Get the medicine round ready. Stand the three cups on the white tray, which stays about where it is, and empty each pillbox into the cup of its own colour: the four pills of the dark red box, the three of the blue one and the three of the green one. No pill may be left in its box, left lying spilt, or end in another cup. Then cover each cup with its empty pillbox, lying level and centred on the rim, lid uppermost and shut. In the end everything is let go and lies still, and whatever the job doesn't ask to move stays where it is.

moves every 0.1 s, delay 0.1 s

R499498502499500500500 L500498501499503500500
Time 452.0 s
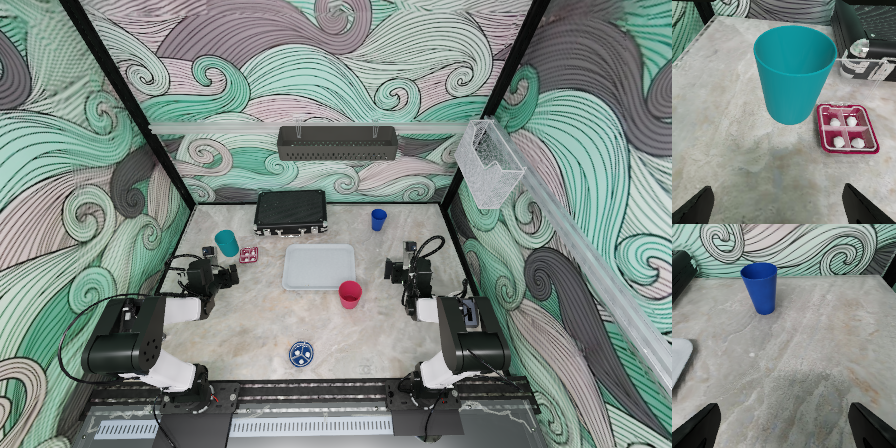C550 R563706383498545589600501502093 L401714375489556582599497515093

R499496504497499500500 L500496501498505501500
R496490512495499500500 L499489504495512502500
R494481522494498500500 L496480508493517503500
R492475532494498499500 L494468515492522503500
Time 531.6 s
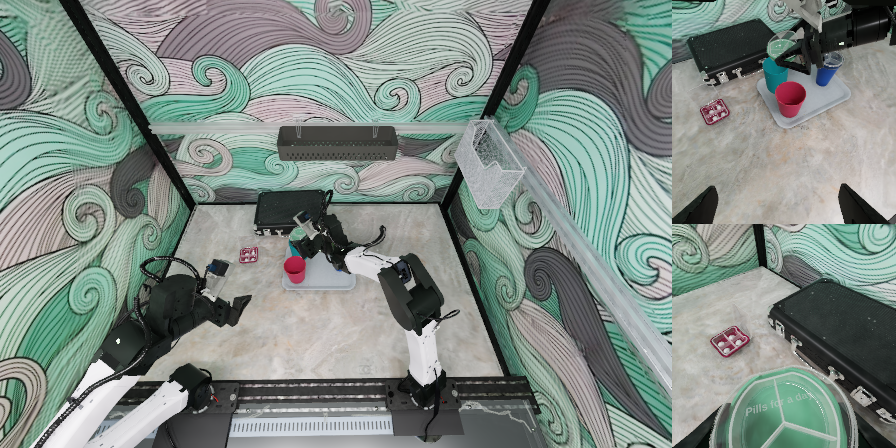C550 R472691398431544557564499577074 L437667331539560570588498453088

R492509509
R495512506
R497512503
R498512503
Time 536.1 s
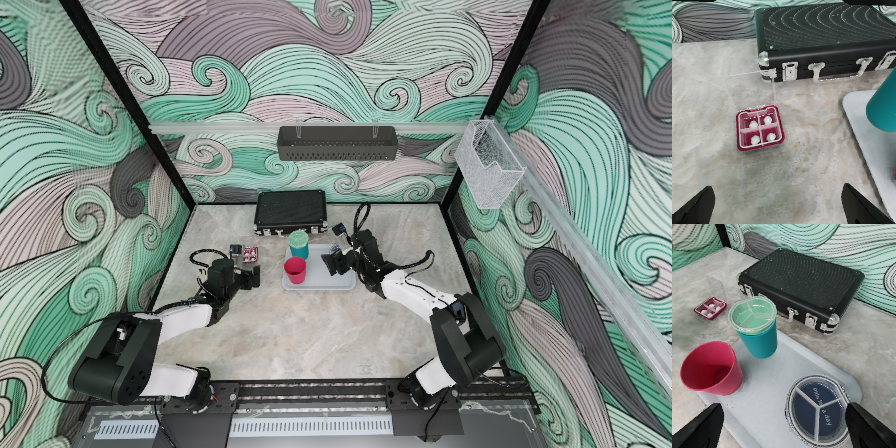C550 R505686379449553568580500560088 L424710375505554584600501493092

R530497486496507498500 L490505523508491497500
R528498487496507498500 L491499524510490497500
R530498486496508498500 L491505525508490498500
R523496489498506499500 L492505516505492498500
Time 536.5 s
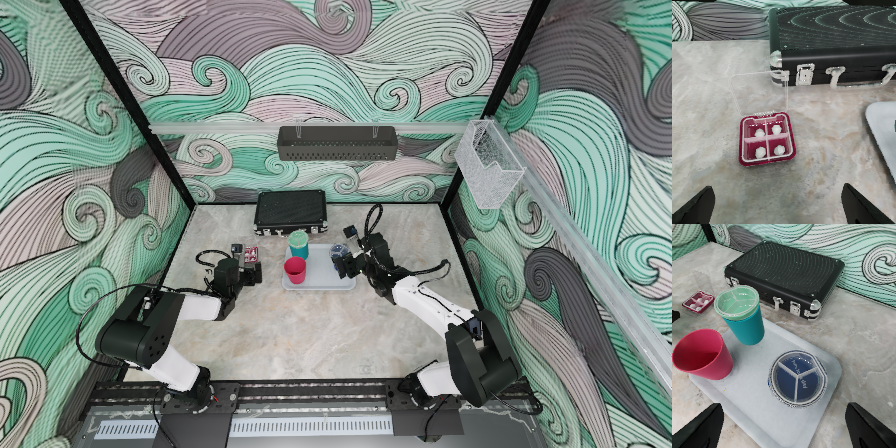C550 R513685375455555570584500554088 L423714381500549587600500500092

R520496490498506498500 L494501511504493498500
R518497491497506498500 L495498509504494498500
R519498491497507498500 L496501508503495499500
R518497492497507499500 L496505506501496499500
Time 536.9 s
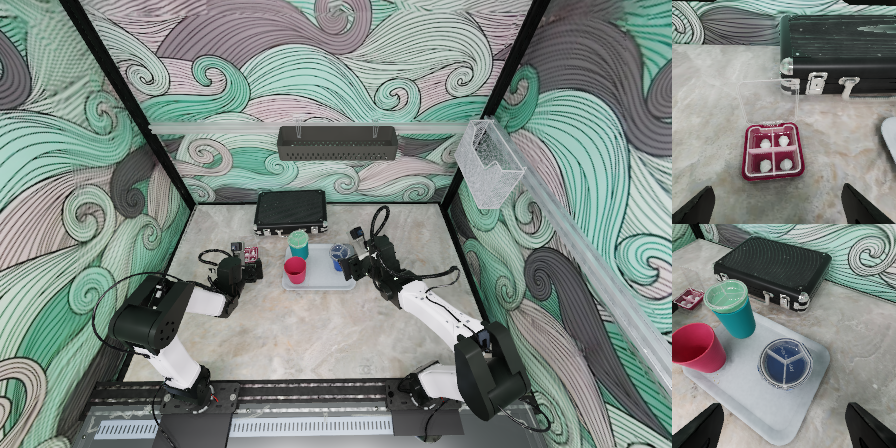C550 R517685374459557571586499550088 L421714384496546589600499505092

R517497492498506499500 L497506504501496499500
R516497493498506499500 L497505504501497499500
R516498492498506498500 L498505503
R516497493497507498500 L498504502
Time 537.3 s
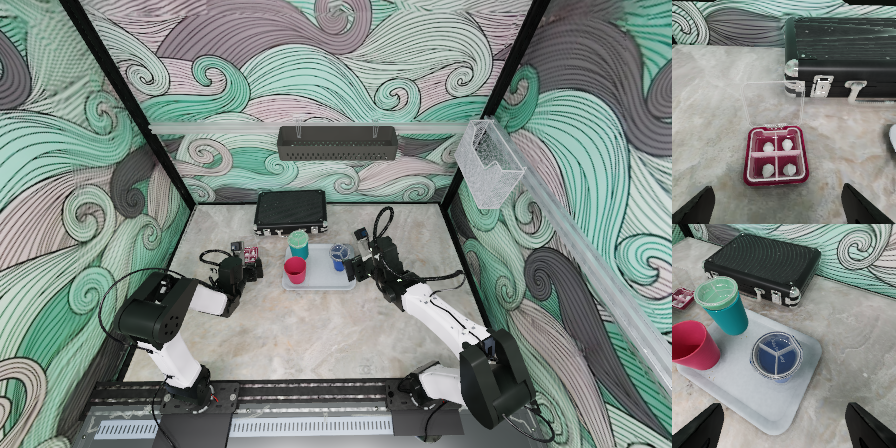C550 R521684372463558573589499546088 L421715385494545589600499507092

R514497493498506498500 L499503502
R511497495498505499500 L498503501
R508496496499504499500 L498504501
R506496496 L499504500
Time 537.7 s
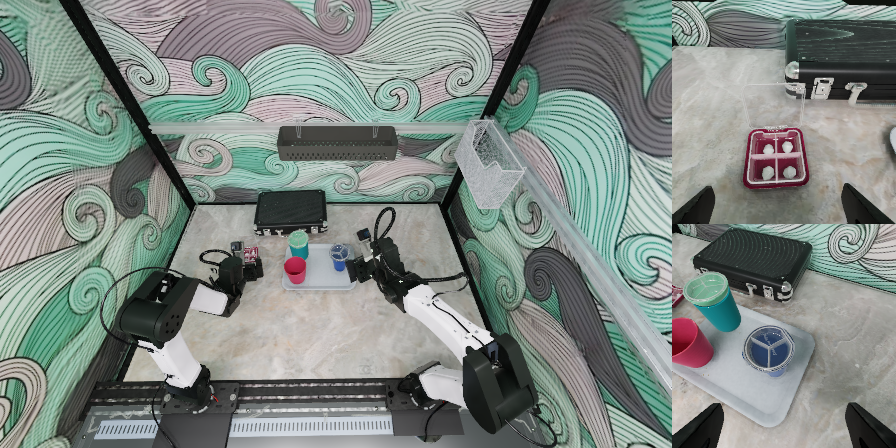C550 R523685372466560573590499543088 L421715385494544589600499508092

R505495496 L500504500
R505494497
R504494497
R502496498
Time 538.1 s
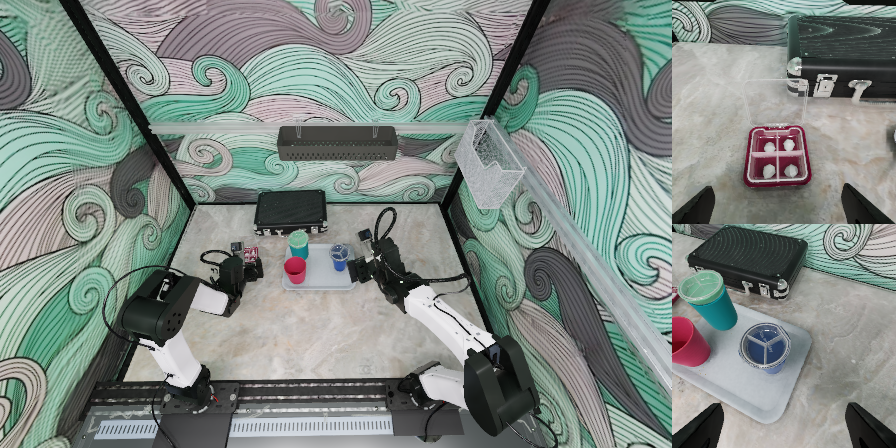C550 R524684371468560573591498541088 L421716385493545589600498509092

R501498500
hold
hold
R499498501
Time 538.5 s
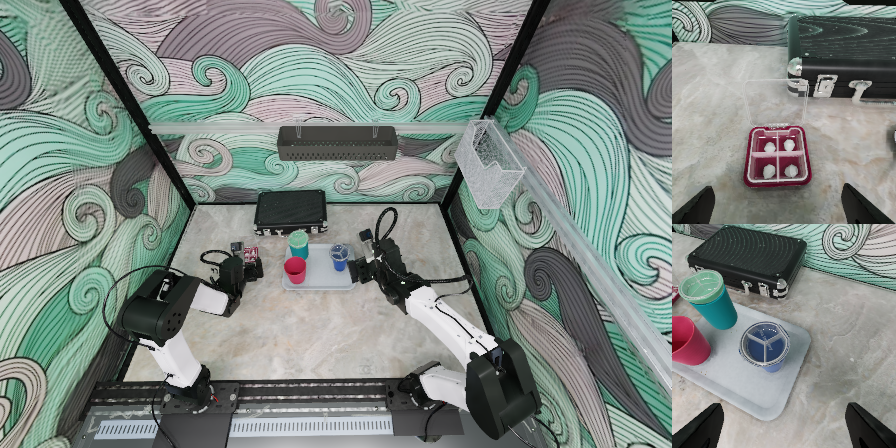C550 R524684370468560573591498541088 L421716385493545589600498509092

R499498501
R499498501
R499498501
R499498501
R499498501
R499498501
R499498501 L498502503499499500500
R500498501 L497505506
R500498501 L495511514499498500500
L493516518499497501500
L492513515500497500500
L492510514
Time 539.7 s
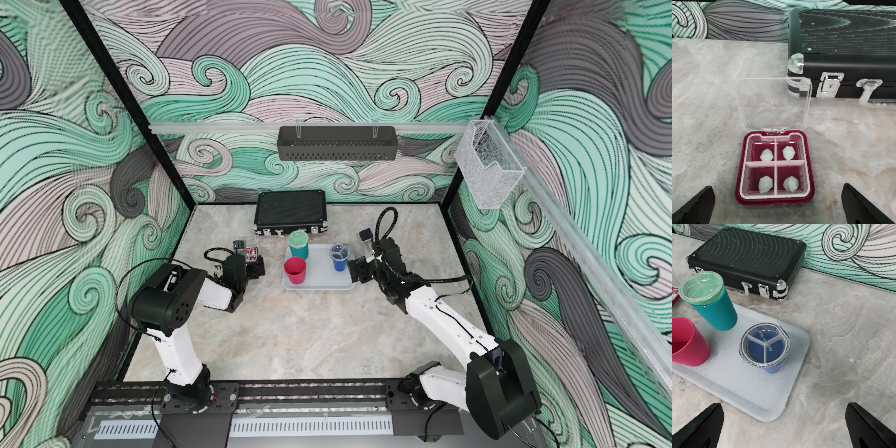C550 R524684371468560573591498541088 L420721390491547588599499510092

L493507512
L494507513501498500500
L495507510
L496506508
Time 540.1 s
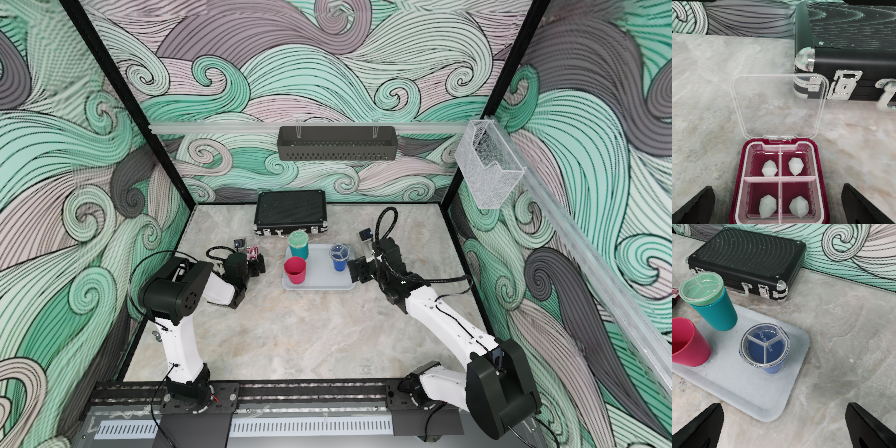C550 R524684371468560573591498541088 L419723394490546588599499512092

L495506507
L495507506
L496507506
L497506505
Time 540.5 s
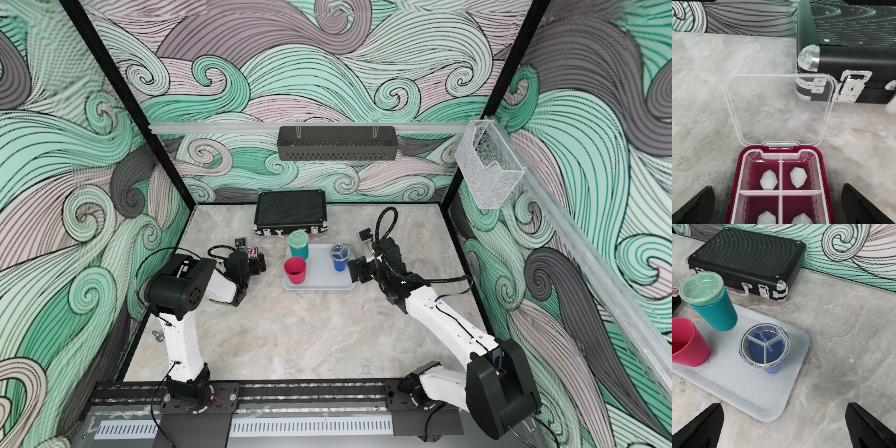C550 R524684371468560573591498541088 L418725396489546588599499513092

L497505504
L497504502
L497502501
L497502500
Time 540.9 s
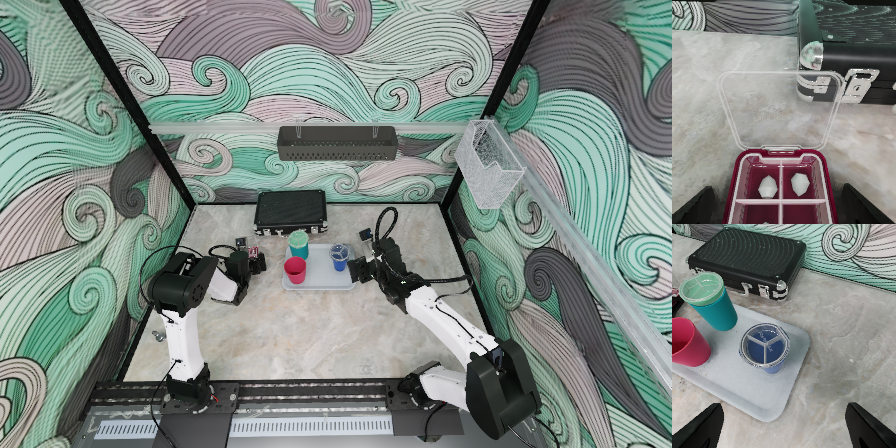C550 R524684371468560573591498541088 L418726397489546588599499513092

L498501500
L498502500
L498502500
L498502500
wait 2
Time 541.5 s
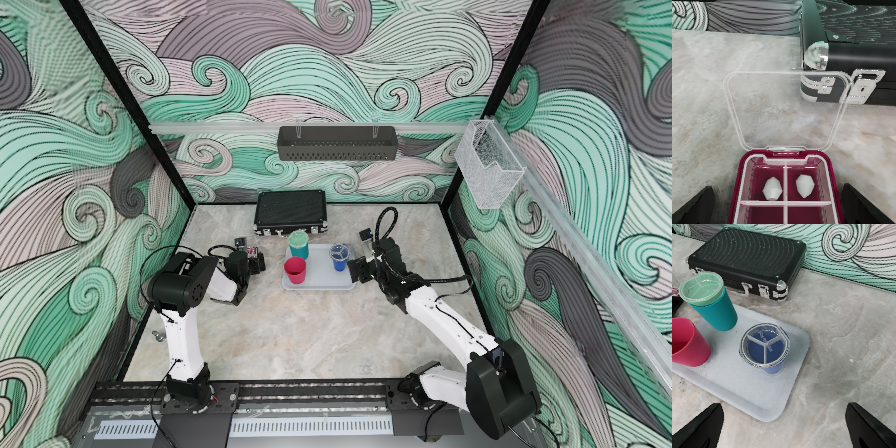C550 R524684371468560573591498541088 L417726397489545588599498514092

hold
hold
L501501499500501501468
L501501499500500500468
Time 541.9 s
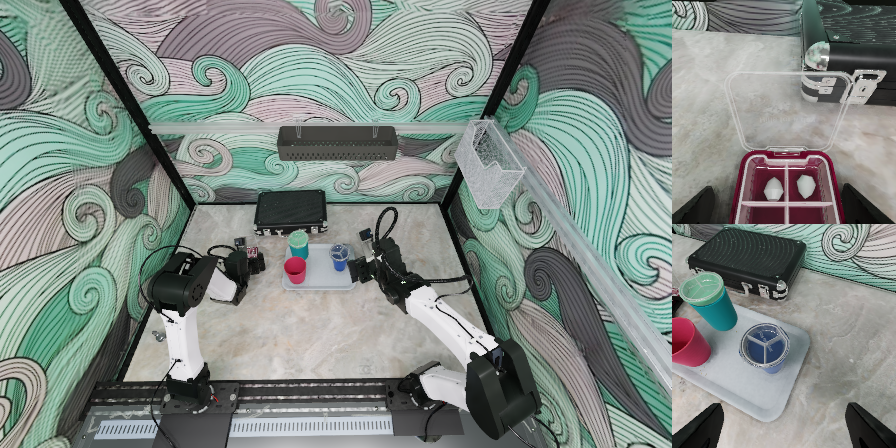C550 R524684371468560573591498541088 L417726398489545588599498513078

L500501499500500500483
L500501499499500500494
L500501499499500500493
L500501499499500500493
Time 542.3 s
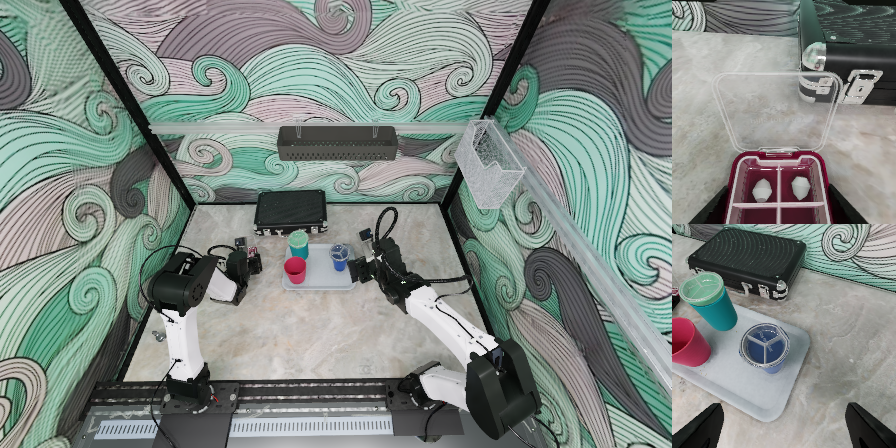C550 R524684371468560573591498541088 L418726398490545589599498512068

L500496499499500500490
L500492499
L500480499
L500467499
L502456499500504504490
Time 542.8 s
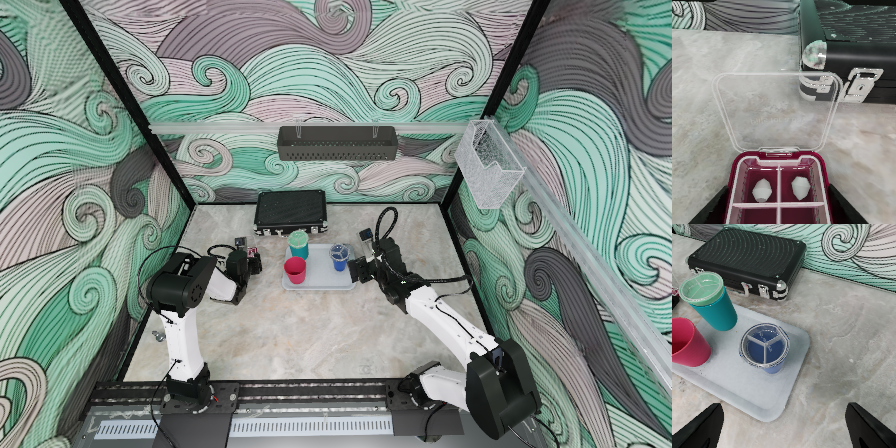C550 R524684371468560573591498541088 L418725397489548587599499512068

L503449501501507506490
L508452499499512511490
L511458497497515515490
L517462493495518518490
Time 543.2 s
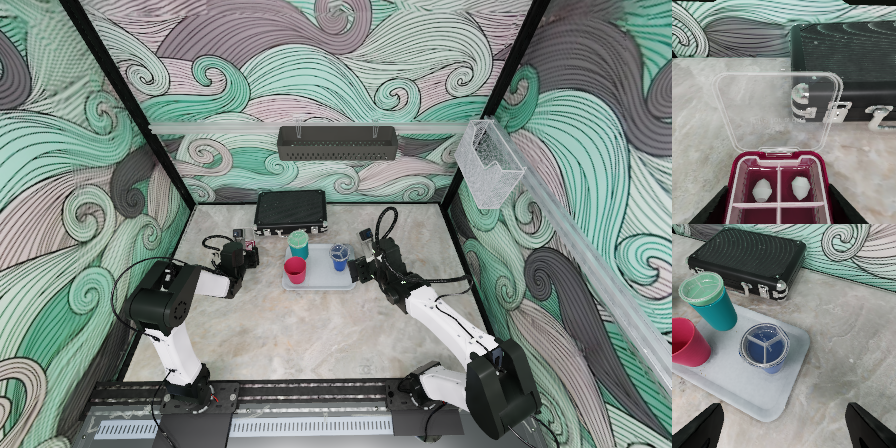C550 R524684371468560573591498541088 L419711397493547588600507504068

L521464491495520519490
L528466488495521519490
L532466486495521519490
L537468484495522519490
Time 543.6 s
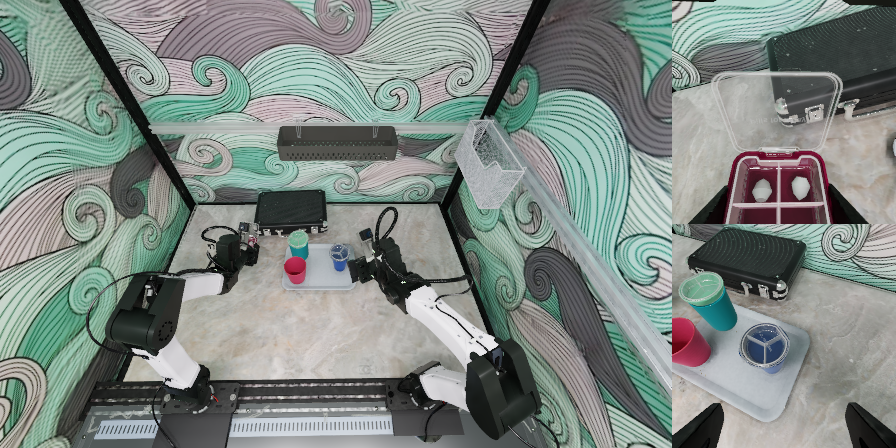C550 R524684371468560573591498541088 L424702395500551586596524485068

L538470483496521520490
L537472481496521520490
L537474480496520520490
L536474480496519519490
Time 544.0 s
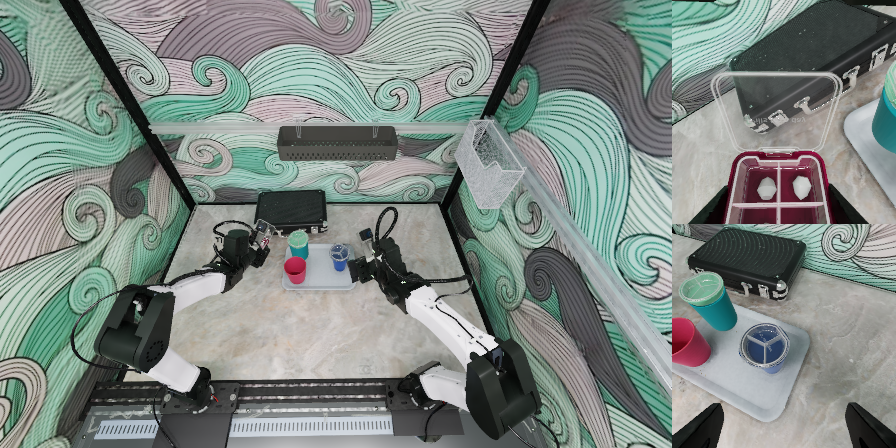C550 R524684371468560573591498541088 L436695390509557582584540463068

L535474480497519519490
L533476481497519519490
L528478481497518519490
L517481486499512514490
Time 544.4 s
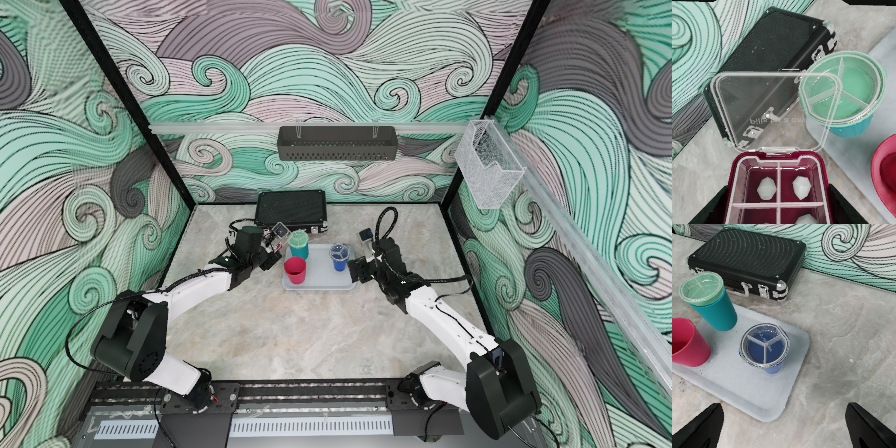C550 R524684371468560573591498541088 L448690386517563576565551443068

L514483487499511514490
L513484488499510513490
L514482490500511512490
L514482492501511511490
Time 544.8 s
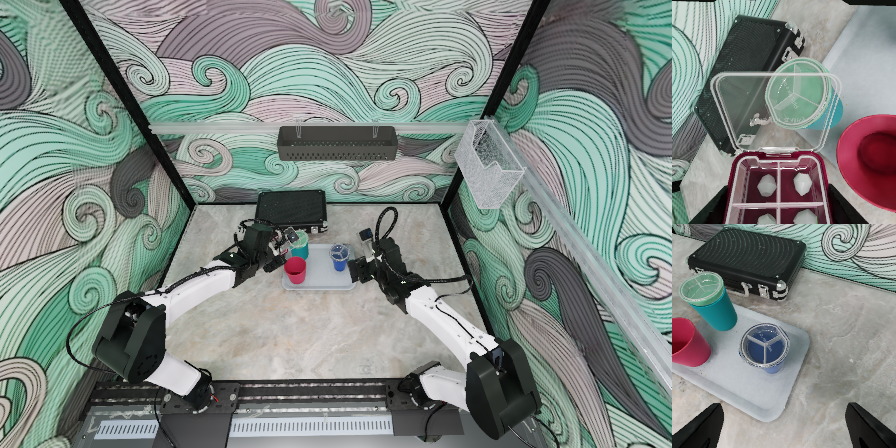C550 R524684371468560573591498541088 L454688383518568571550556434068

L511487492500510511490
L509490493499509511490
L508491494499509510490
L505493496500506507490
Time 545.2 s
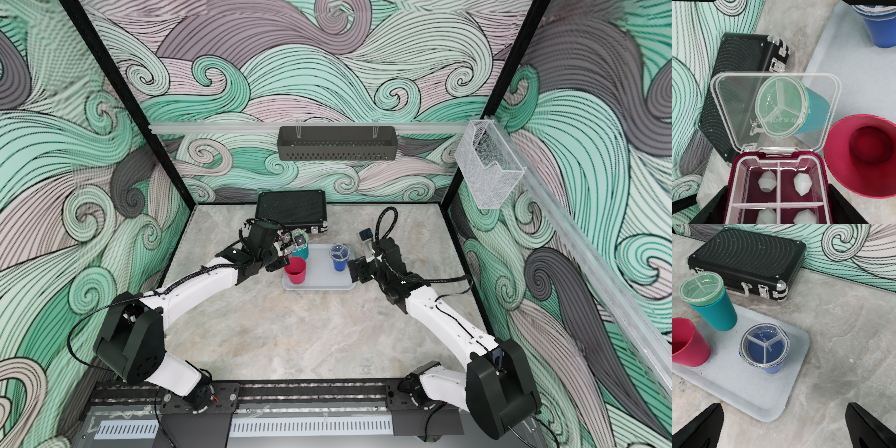C550 R524684371468560573591498541088 L457685381519570569537560429068

L505496495499508509490
L507496495498511511490
L507494496499510510490
L506494497499509508490
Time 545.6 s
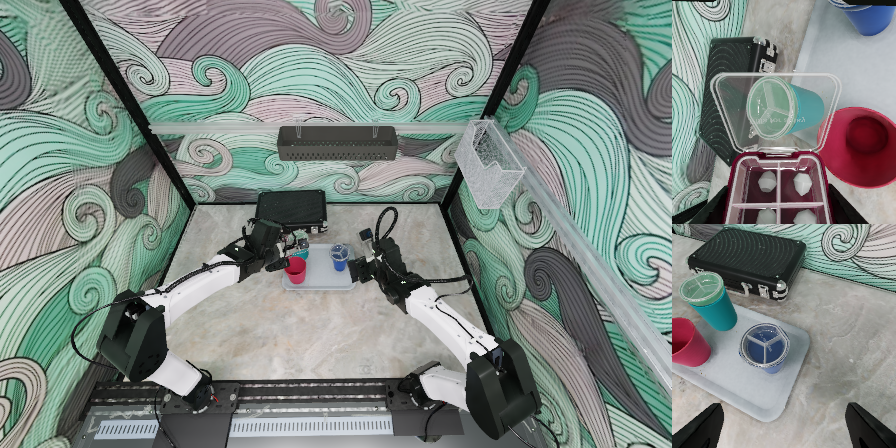C550 R524684371468560573591498541088 L458686381517573566525561425068

L504495496499507507490
L504495497499505505490
L504495498500504503490
L503494498
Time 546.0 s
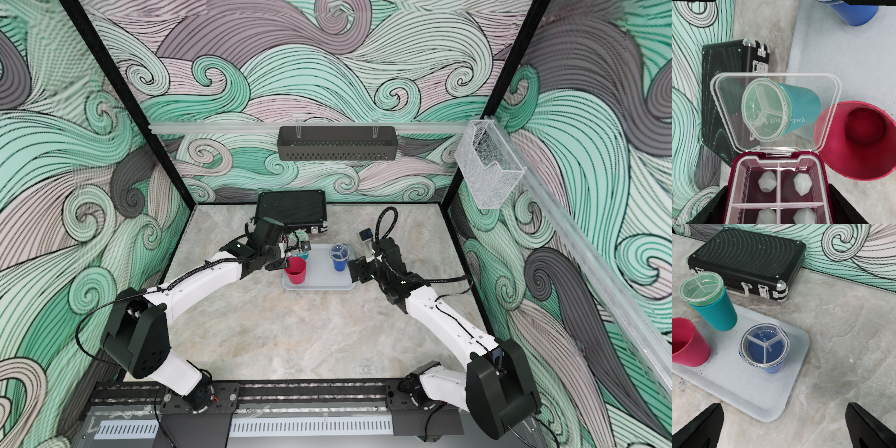C550 R524684371468560573591498541088 L459686380516575564518561423068

L503493498
L503493499
L503493499
L503493499
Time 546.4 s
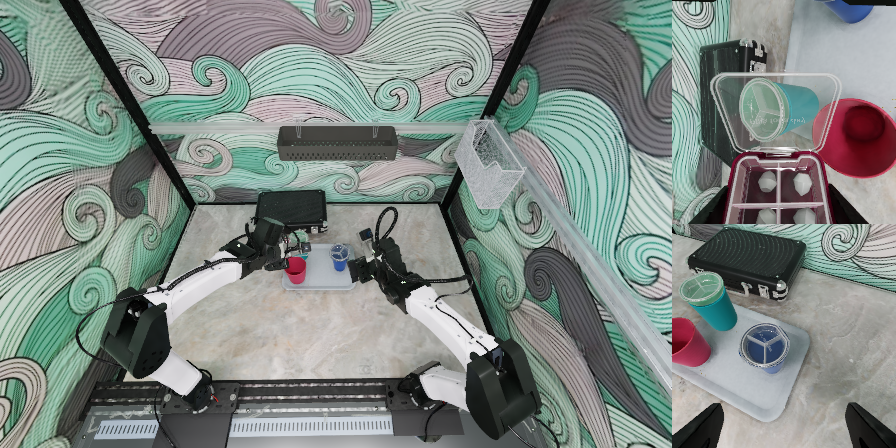C550 R524684371468560573591498541088 L459686380516576563516561423068

L503494499
L502495499
L500496499
L500496500
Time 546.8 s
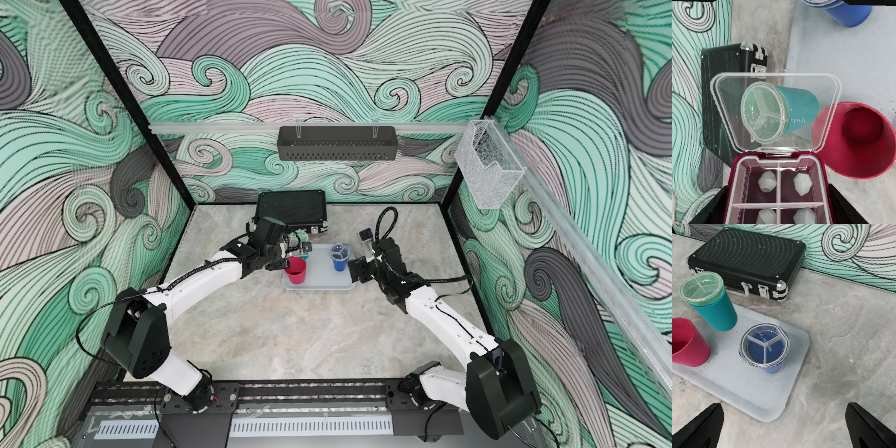C550 R524684371468560573591498541088 L460685380517576563516561423068

L500497500
L500497500
L500497500
L500497500
L500497500
L500497500
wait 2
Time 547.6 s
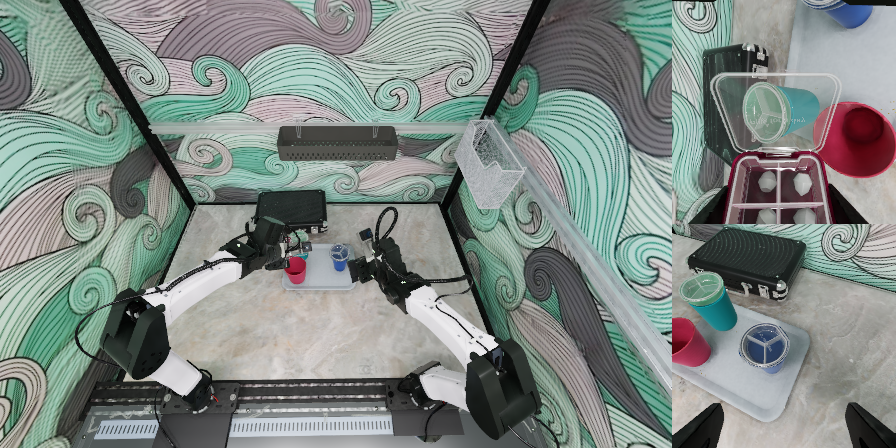C550 R524684371468560573591498541088 L459684380517575564516562423068

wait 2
L497499503502498504490
L494499506504497509490
L496496507507497514490
L498496508508497518490
L499503506508498522490
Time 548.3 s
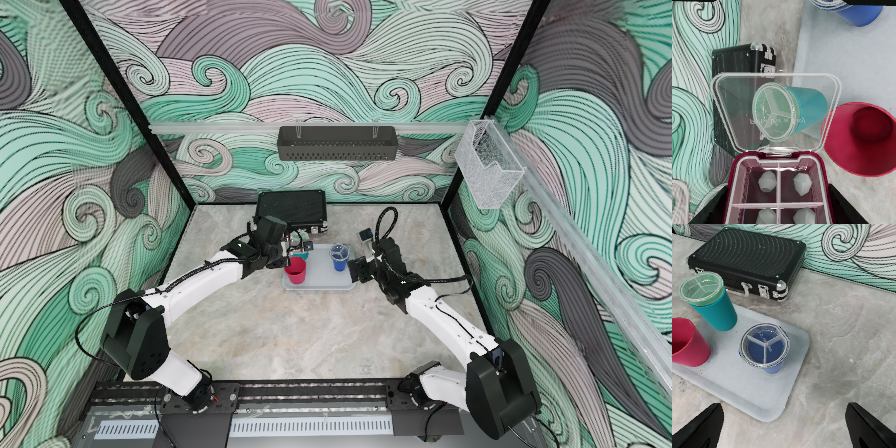C550 R524684371468560573591498541088 L461680381512572569513567427068

L499511505507498525490
L497517503506498527490
L496517503506497527490
L494512504507497525490
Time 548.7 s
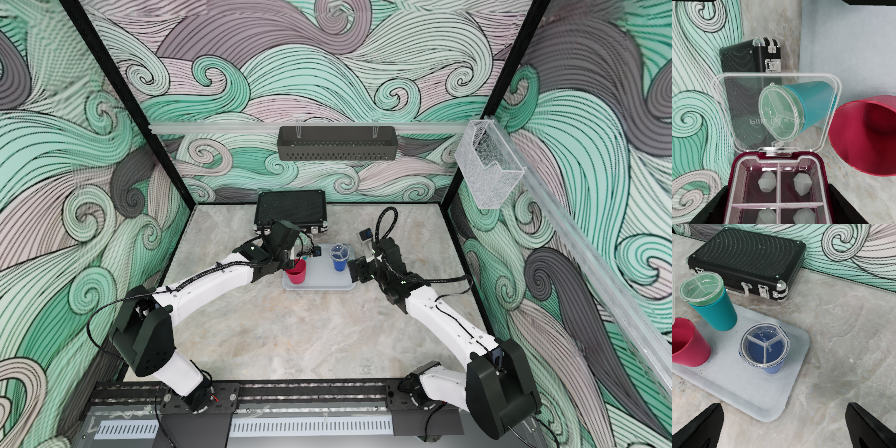C550 R524684371468560573591498541088 L463681380499568573497573432068

L493507506507497524490
L490509505506497524490
L488514502505497525490
L488515501505498525490
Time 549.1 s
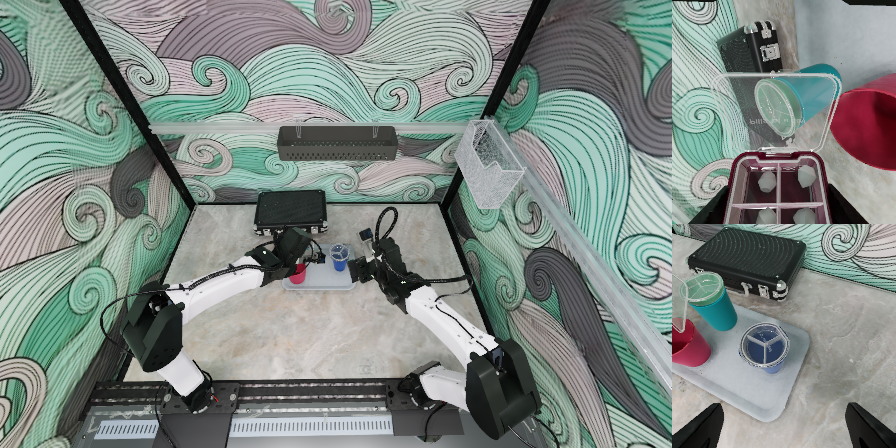C550 R524684371468560573591498541088 L463682380486562577483575436068

L488514500505498526490
L488514500505498526490
L488515500505497527490
L488513500505497526490
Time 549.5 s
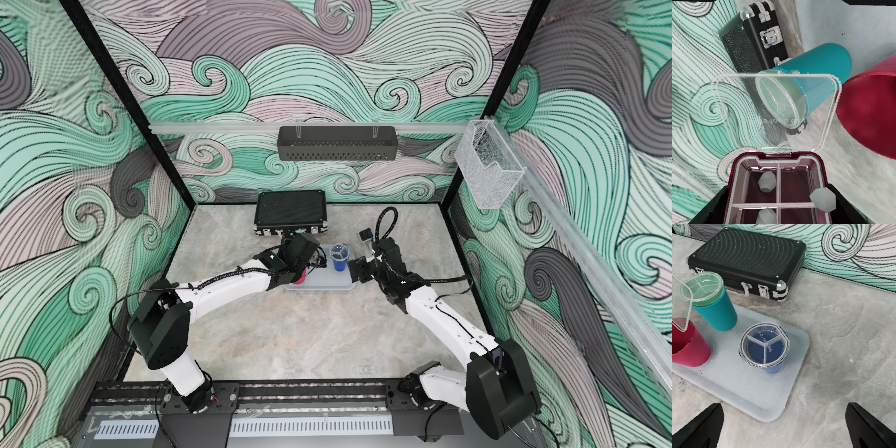C550 R524684371468560573591498541088 L463680380477554581470575442068

L488511501505497526490
L488509501505497526490
L489509500505497526490
L490512499504497525490
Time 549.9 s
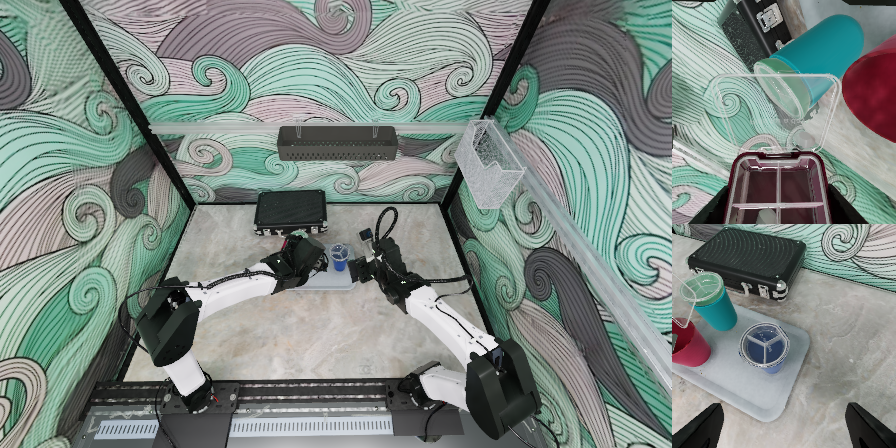C550 R524684371468560573591498541088 L463679381469543585457573447068

L490514497503497524490
L490516497501497520490
L489517497500498517490
L492514497499498510490
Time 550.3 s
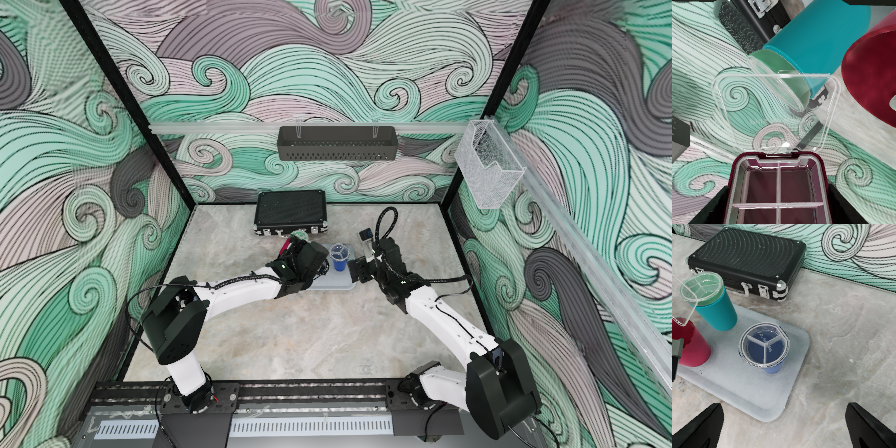C550 R524684371468560573591498541088 L463679381464536586447568450068

L494512497498498505490
L497507498498498496490
L500502498497498489490
L502499498495499482490
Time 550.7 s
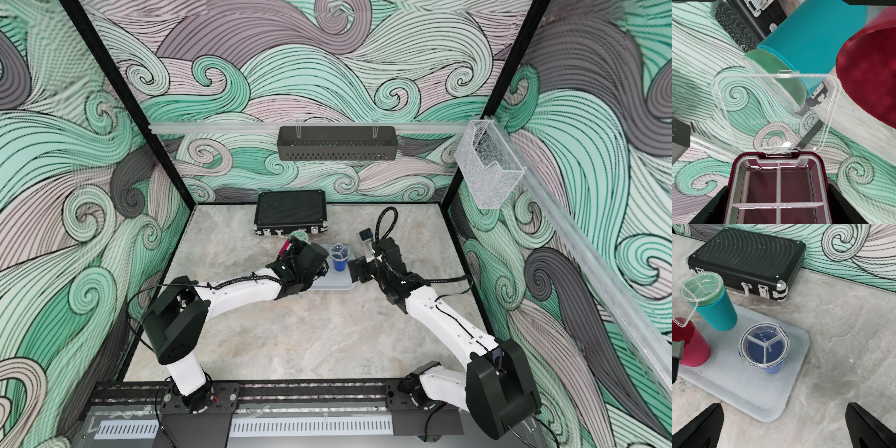C550 R524684371468560573591498541088 L463680380465538586449569449068

L503496497494500477490
L501500496493500475490
L499505497491500476490
L499510498489500476490
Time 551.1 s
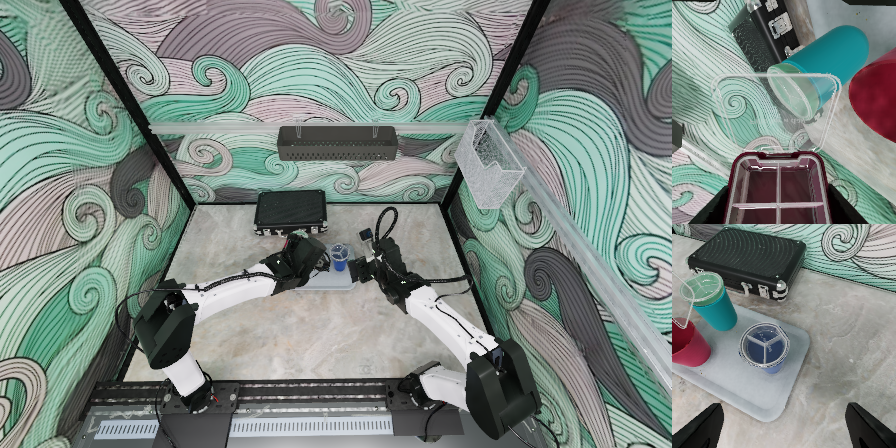C550 R524684371468560573591498541088 L465677380477549584466577446068

L501511498488500476490
L500514495487500477490
L499517492486501478490
L498515492486501477490
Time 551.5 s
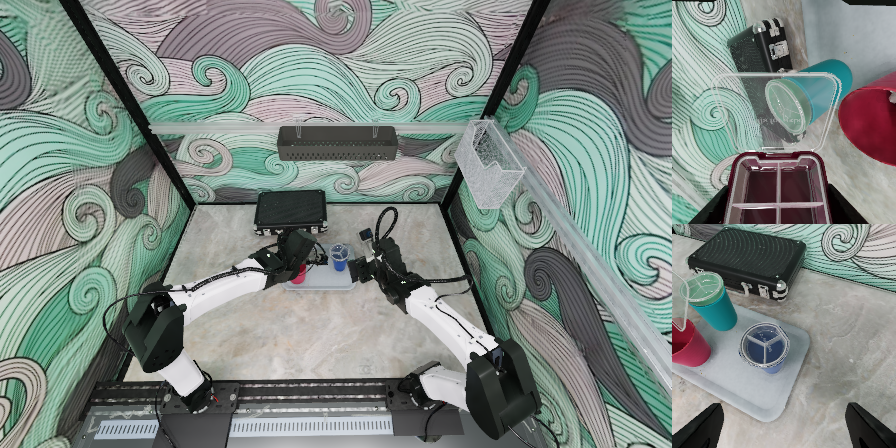C550 R524684371468560573591498541088 L465679380490561578484577438068

L497514492486501477490
L495514494486501478490
L494515494486501478490
L492515497486500480490
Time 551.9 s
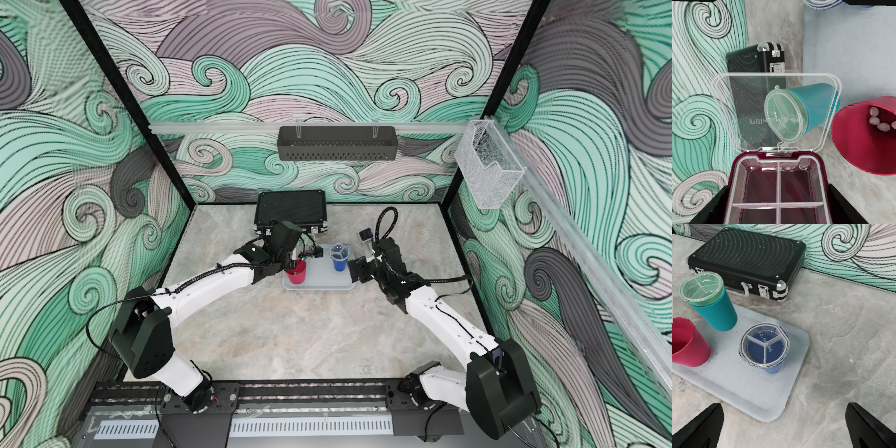C550 R524684371468560573591498541088 L464678380507569572503572431068

L490513499488500482490
L491515499489499488490
L493516497491500492490
L495517495492500496490
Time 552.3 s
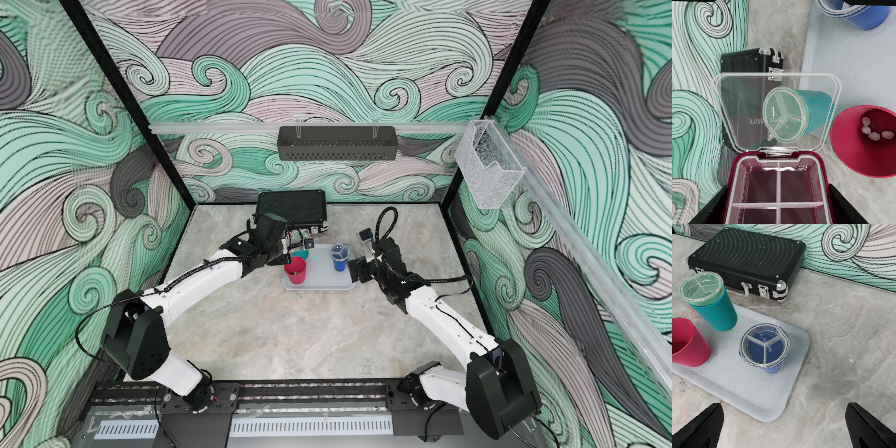C550 R524684371468560573591498541088 L460680382516572567514566426068

L496515495494500498490
L496515496495499499490
L496514496496499500490
L495514497496499501490
